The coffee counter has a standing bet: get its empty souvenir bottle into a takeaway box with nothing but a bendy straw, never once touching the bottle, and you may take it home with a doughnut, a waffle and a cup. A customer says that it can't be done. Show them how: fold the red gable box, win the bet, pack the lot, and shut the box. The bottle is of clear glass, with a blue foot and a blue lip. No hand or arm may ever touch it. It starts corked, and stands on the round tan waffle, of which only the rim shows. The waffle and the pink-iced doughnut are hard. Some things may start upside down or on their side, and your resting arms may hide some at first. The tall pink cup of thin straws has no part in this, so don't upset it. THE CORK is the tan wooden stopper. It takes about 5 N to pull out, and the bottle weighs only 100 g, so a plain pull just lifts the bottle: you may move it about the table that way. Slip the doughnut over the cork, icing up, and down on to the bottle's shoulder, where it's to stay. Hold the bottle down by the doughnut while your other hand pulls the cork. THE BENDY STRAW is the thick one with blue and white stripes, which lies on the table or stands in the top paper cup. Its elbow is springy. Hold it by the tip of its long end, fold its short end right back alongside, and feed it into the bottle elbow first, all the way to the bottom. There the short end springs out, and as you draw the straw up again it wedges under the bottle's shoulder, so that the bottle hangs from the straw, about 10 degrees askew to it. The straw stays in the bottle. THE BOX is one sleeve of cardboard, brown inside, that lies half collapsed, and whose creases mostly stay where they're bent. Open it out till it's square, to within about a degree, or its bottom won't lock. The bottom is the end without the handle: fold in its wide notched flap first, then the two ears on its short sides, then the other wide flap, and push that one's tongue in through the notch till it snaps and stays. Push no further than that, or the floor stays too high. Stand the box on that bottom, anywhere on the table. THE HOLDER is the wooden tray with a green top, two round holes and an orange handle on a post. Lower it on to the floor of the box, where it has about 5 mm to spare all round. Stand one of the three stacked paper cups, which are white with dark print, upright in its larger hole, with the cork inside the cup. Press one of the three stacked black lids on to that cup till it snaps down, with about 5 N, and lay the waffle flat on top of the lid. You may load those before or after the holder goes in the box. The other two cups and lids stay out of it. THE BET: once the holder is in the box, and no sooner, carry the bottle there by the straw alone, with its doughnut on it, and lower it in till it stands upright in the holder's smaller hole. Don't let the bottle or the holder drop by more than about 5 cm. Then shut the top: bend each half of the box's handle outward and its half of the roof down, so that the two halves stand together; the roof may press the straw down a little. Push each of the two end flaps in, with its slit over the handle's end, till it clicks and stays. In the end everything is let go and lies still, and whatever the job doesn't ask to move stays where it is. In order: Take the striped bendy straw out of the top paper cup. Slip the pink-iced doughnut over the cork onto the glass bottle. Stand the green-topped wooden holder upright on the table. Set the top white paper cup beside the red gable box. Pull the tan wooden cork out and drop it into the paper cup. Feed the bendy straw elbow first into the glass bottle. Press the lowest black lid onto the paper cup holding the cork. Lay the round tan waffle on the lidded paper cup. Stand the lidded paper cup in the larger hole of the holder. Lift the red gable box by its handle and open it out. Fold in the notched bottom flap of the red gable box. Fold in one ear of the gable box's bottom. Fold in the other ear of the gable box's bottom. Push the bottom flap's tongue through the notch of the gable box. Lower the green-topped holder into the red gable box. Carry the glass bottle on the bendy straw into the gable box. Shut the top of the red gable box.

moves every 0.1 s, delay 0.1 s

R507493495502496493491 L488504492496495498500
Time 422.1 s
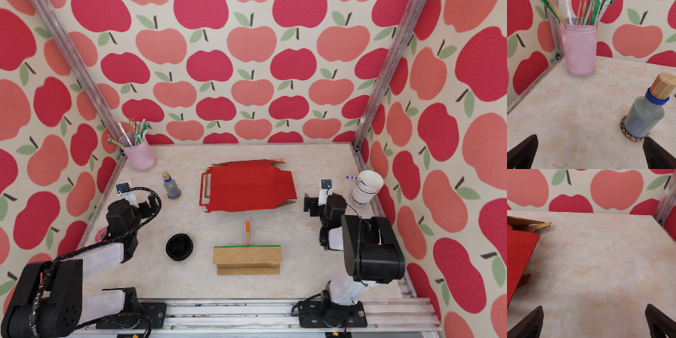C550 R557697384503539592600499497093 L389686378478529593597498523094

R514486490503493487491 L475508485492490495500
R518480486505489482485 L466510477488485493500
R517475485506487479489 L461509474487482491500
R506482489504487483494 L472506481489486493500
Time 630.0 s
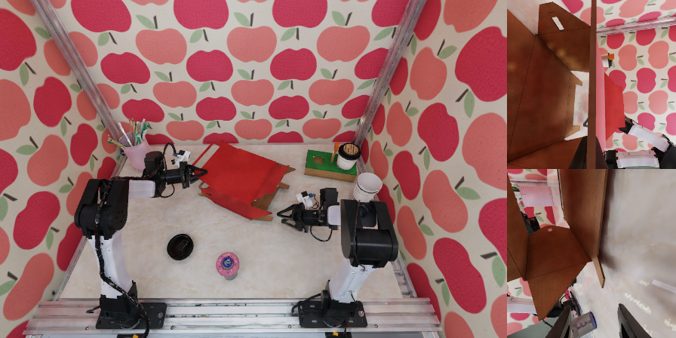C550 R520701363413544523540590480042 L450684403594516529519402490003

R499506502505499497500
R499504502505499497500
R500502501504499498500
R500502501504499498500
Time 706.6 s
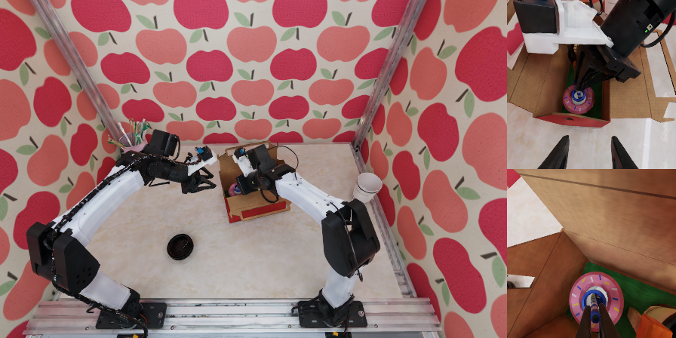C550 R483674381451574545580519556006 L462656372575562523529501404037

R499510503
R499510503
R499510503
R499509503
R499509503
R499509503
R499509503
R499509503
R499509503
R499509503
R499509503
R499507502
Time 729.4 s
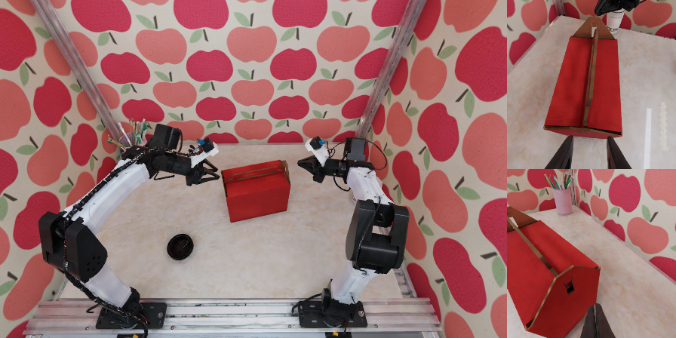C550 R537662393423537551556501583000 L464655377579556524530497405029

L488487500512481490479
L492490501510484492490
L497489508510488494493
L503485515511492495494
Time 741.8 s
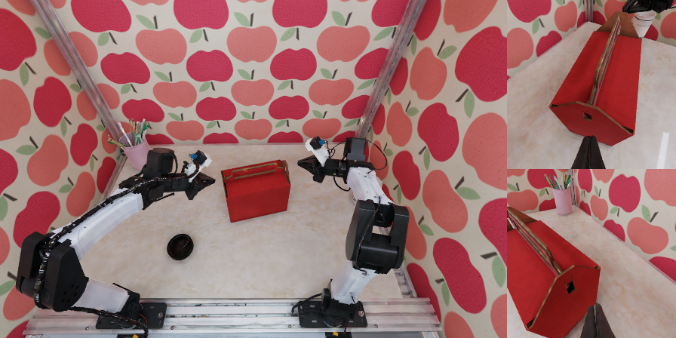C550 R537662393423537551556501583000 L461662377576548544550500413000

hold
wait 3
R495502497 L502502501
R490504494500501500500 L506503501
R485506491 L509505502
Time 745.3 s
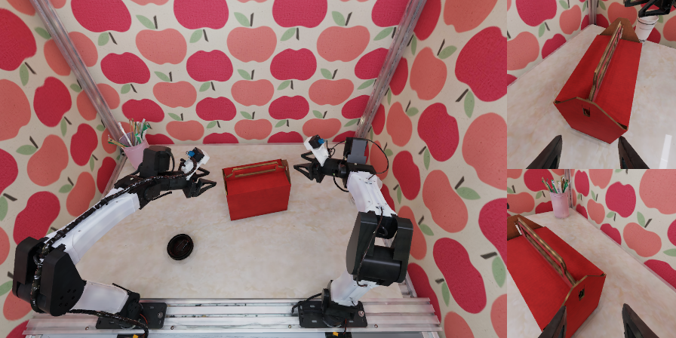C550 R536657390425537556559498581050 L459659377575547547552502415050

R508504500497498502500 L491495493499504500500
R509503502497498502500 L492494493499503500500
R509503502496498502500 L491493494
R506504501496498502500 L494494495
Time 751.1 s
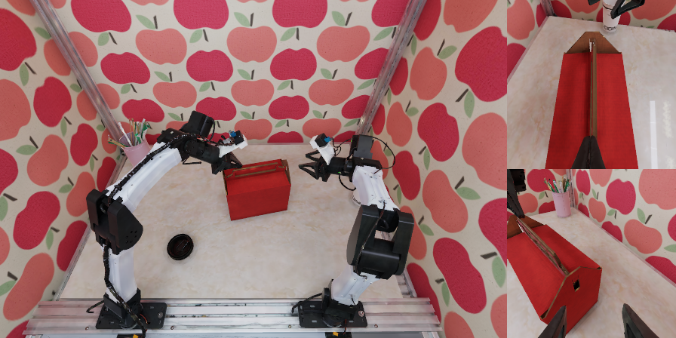C550 R540657390424538553557502582050 L484655388576562516519502402000

L502517502498499503500
L502518502498499503500
L502519502498499503500
L502518501498499503500
L502516501498499503500
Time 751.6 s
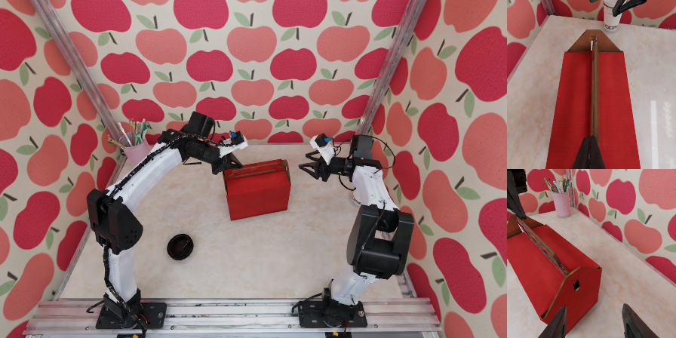C550 R540657390424538553557502582050 L484656388576563517520502402000

L502514500498499502500
L502513500498500502500
L502513500498500502520
L502512500498499502520
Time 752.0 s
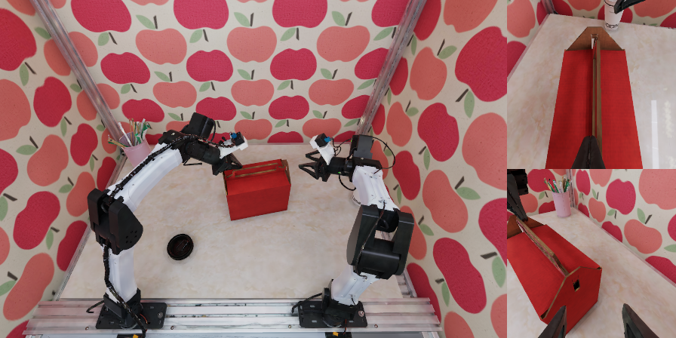C550 R540657390424538553557502582050 L484657389576563517520503402003

L502512500498499502515
L502512499497500502500
L502512499497500502500
L502512499497500502500
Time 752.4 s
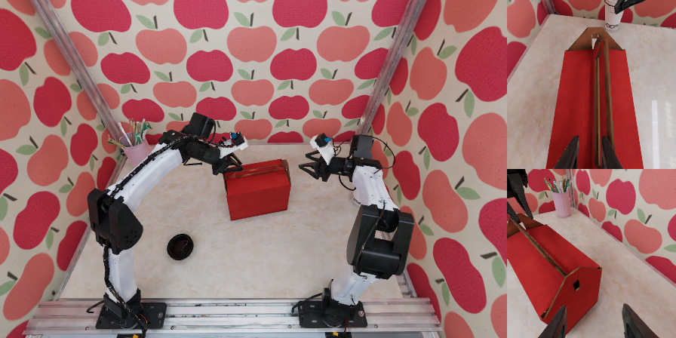C550 R540657390424538553557502582050 L484657389576563517520503402020

L501512499497500502520
L502512499497500502520
L502512499497500502512
L502512499497500502500
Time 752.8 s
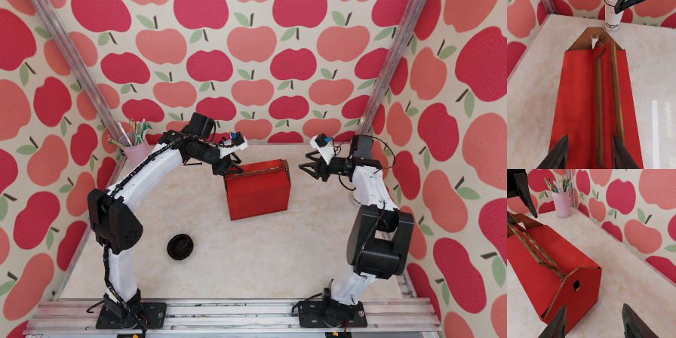C550 R540657390424538553557502582050 L484657389576563517520503402039

L502512499497500502500
L502512499497500502500
L500501499497500502500
L498489498498500502500
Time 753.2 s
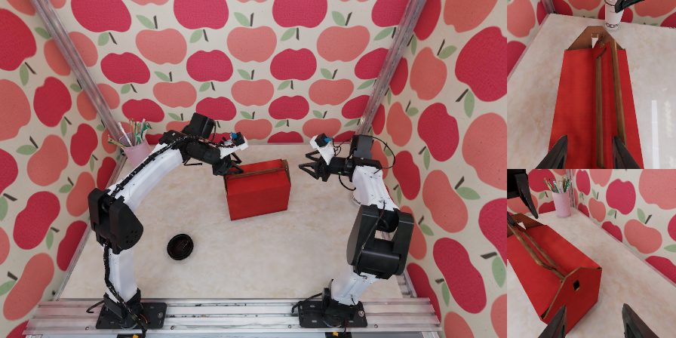C550 R540657390424538553557502582050 L484658389576563517520502402040

R500505500500501500475 L488475495499498501500
R500511500501502500475 L478466492500498499500
R499514500501503500461 L465474489500496497500
R499516499500503500475 L455476486502495495500
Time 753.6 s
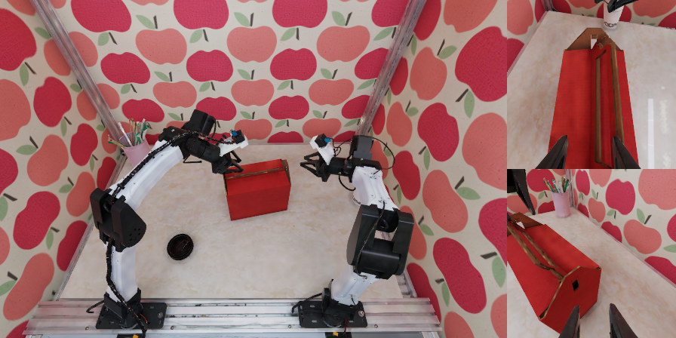C550 R540659390424537553558502582018 L483656388575565516521500402040

R499511500501503499491 L450476484504495493500
R500505501502503498500 L455479484507492489486
R500503501502503498500 L464485485509490487486
R501501500502503498500 L476489488508492488491
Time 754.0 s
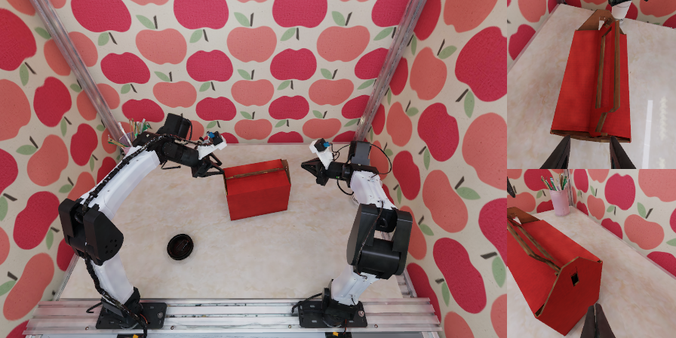C550 R540662390424537554559503581000 L466655383574563522530498405031

R501500500502502498500 L487489495509490487480
L493490500510488487481
L494496497508488488492
L497493503508490490496
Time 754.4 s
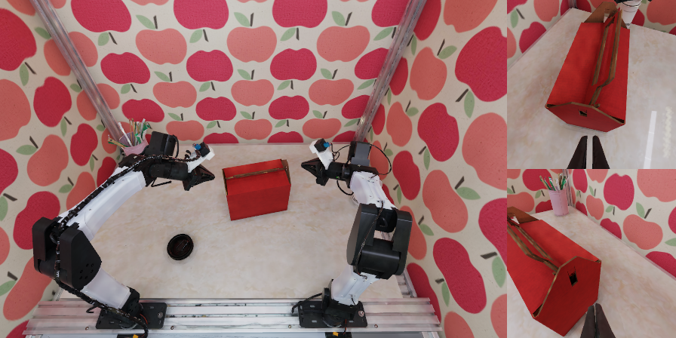C550 R540663391424537554559503580000 L461660378576557531539497408005

L500489509509492492500
L502490510508494494500
R500499498 L502492507507495496500
R500498499 L501492505506496497500
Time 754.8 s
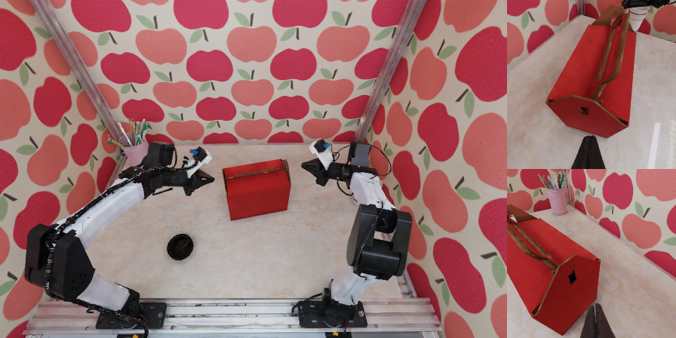C550 R540663390425537555560502580000 L461662379577552537545497411000

L501493504506497497500
L501494503506497497500
L501493502505497498500
L500490502505498498500
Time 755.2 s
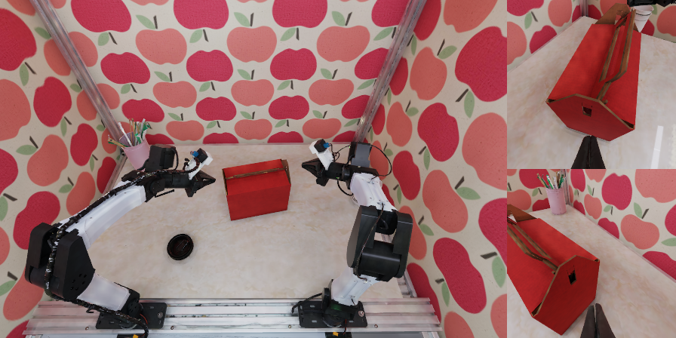C550 R540662390426537556561501580000 L461665380577551539546498411000

L500486502505498498500
L499487502505498498500
L499487501505498498500
L499488501504498498500
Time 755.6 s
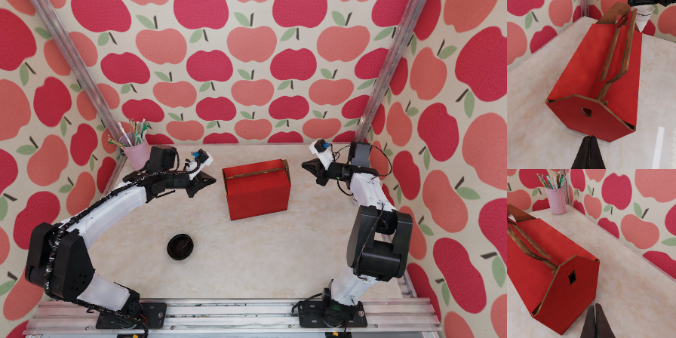C550 R540662390426537556561501580000 L461665380577550540547498412000

L498488500504498498500
L498488500504498499500
L498488500504499499500
L498488500504499499500
L499488500504499499500
L499488500504499499500
L499488500504499499500
L499488500504499499500
L499488500504499499500
L499489500504499499500
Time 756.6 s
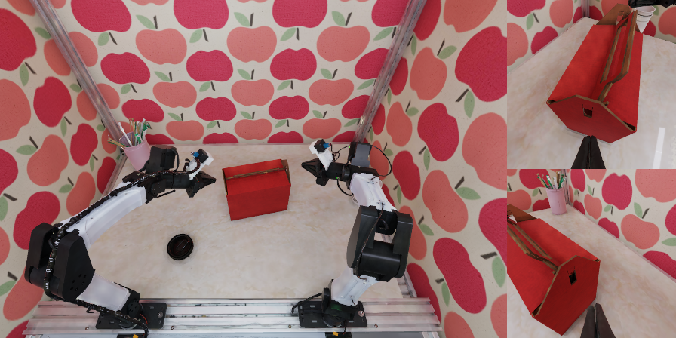C550 R540662390426537556561501580000 L461664380577550540547499412000

L499491500503499499500
L500495501
hold
hold
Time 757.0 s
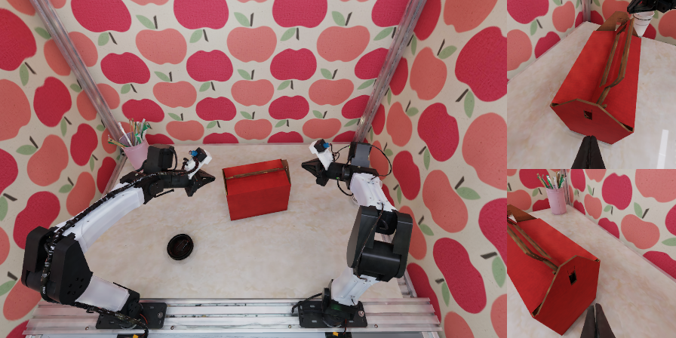C550 R540662390426537556561501580000 L461662380577548542547501412000

hold
L501495499506503503514
L503491497511507507509
L504486495515511511513
L504482494518513513505
L504480494519514514512
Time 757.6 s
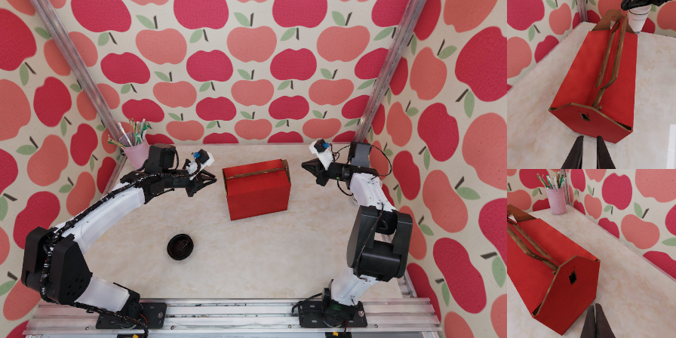C550 R540662390426537556561501580000 L462660379577549541542511410013

L503483493519514515508
L509487493518513516514
L515488494518511517510
L526493498516507514511
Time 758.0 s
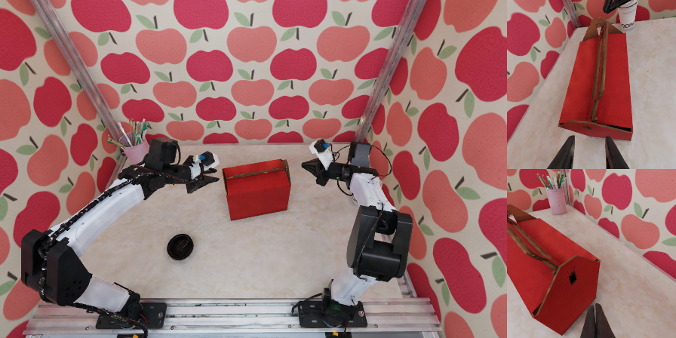C550 R540662390426537556561501580000 L466654378576551541527532409029

L533500503513502512506
L523506507507499509500
L526508514507497508506
L530505517508496507506
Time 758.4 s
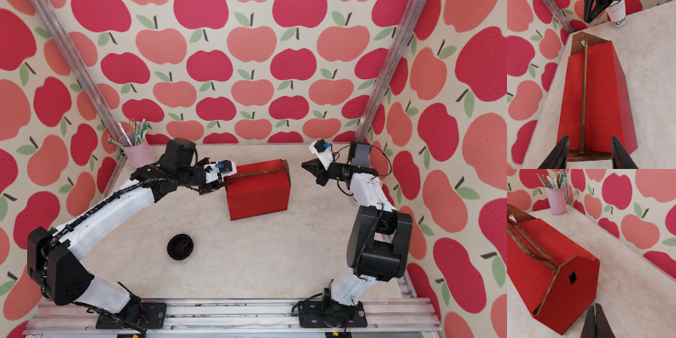C550 R540662390426537556561501580000 L476653374574554541516545412038

L524501516507496504500
L525503516506497503500
L520505519505496502500
L516504520504496501500
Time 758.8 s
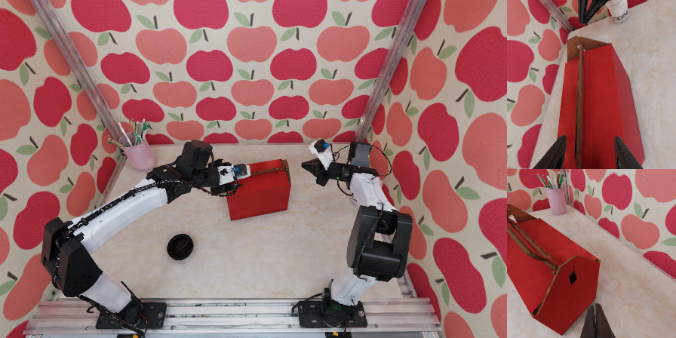C550 R540662390426537556561501580000 L484655376570555545514551415042

L515506519502496500500
L515506516502497499500
L515504516502498498500
L511503514
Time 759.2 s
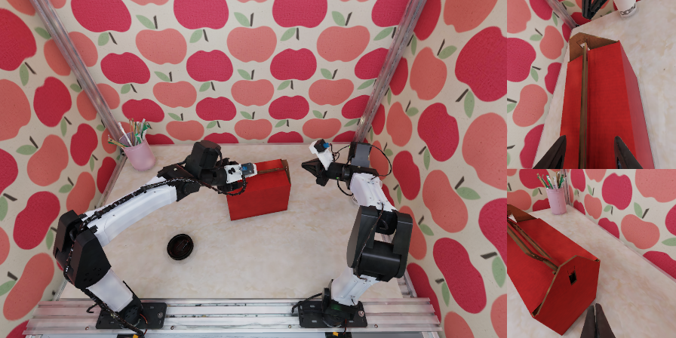C550 R540662390426537556561501580000 L488658380568556547515552416042

L510501513
L510500512
L511501512
L511503512
